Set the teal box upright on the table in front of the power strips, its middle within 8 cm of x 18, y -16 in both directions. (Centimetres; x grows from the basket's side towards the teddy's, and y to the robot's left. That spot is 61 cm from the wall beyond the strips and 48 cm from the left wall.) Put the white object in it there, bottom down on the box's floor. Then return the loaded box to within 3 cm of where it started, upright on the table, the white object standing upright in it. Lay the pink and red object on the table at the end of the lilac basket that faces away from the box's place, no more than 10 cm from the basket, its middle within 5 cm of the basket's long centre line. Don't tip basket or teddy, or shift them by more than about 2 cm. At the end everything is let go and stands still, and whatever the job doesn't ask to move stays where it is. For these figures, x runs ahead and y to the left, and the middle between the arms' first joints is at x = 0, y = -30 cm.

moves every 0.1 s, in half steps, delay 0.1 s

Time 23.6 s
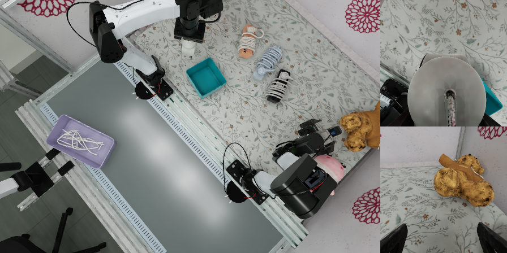C580 R641695284588526541543495410093 L505676366505598521593503464058

L573484399497618494490
L572490409495600493490
L563492428495566493490
L559490440497540489490
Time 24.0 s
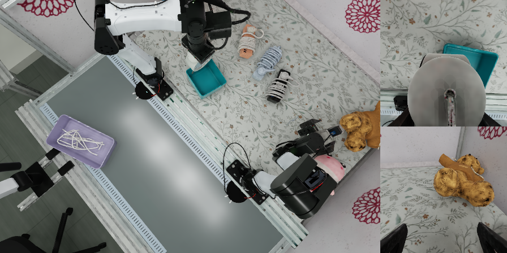C580 R641695284588526541543495410093 L512676352511598514561505421058

L546486461496520486490
L533484476496510486490
L524482489495502487490
L521482492495502487490
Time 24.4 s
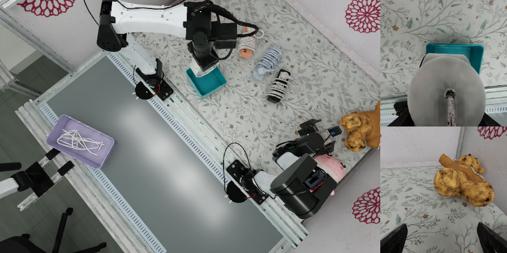C580 R641695284588526541543495410093 L516676348512598513554505416058

L521484492497502489490
L521484492497502489490
L521484492497502489490
L519484493497500489490
L519484493497502489490
L519484493497502489490
L521484492497502489490
L521484492497502489490
L521484492497500489490
L519484493497500489490
L519484493497500489490
L519484493497500489490
L519484493497500489490
L519484493497500489490
L517486494495500490490
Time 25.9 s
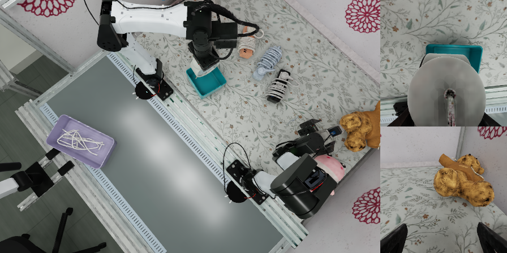C580 R641695284588526541543495410093 L516676348513598513554504416058

L513492495495500493490
L507496495
L504498496
L504498496
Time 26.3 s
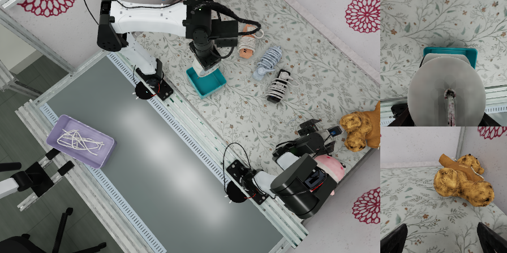C580 R641695284588526541543495410093 L518675347516598512554502416058

L504498496
L504498496
R492484490498502509500 L503512497
R483470480497502519500 L503524497500502497490
R470448465495504533500 L501548499
R464446454491508546500 L496570499
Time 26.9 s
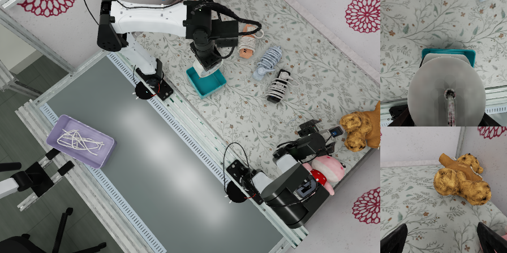C580 R639688282587527541543497410093 L519677347517598512554501416058

R447474439479512565500 L494582500
R428506427470514581500 L499582499
R412534418465516590500 L504576498500502494490
R401536410465520590500 L507568498498502493490
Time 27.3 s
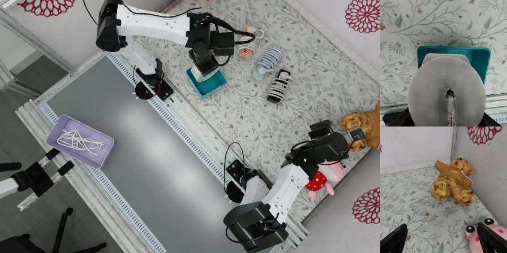C580 R634675275580548535539502408093 L517690347514598512554503416058

R398530413469520582500 L508554500500502492490
R401522416471520576500 L507544498498502493490
R413518429476518562500 L504534498500502494490
R426514441480516552500 L501528499
